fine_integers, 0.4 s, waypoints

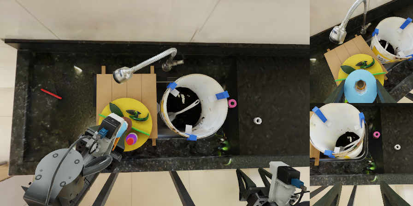R 288 -321 261, 57 -1 -82, -1 -100 0, 68. L 422 68 285, 60 -36 -72, -51 -86 0, 48. Camera 459 -10 692, 8 -7 -99, -1 -100 6
28803,-32083,26055,29953,-164,9365,6827,42234,6805,28451,26399,-7265,10717,4845

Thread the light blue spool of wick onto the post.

28793,-32092,26031,30020,-52,9395,6774,42257,6881,27480,26394,-7251,10787,481
